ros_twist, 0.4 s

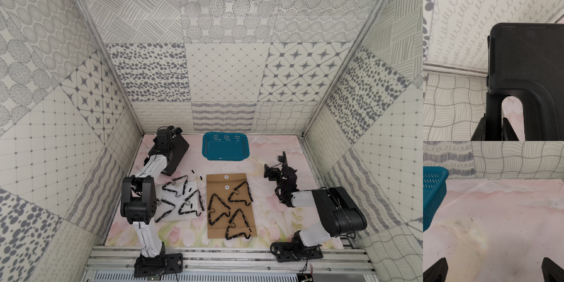R 389 -306 93, 92 -9 -37, -10 -100 0, 93. L 567 309 195, 86 29 -42, -24 -50 -83, 17. Camera -94 78 915, 65 -5 -76, -8 -100 -1

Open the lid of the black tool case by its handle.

right_twist: {linear: {x: 0.000, y: 0.000, z: 0.000}, angular: {x: 0.00, y: 0.00, z: 0.00}}
right_gripper: {position: 0.093}
left_twist: {linear: {x: -0.014, y: -0.038, z: 0.010}, angular: {x: 0.22, y: -0.08, z: -0.01}}
left_gripper: {position: 0.001}
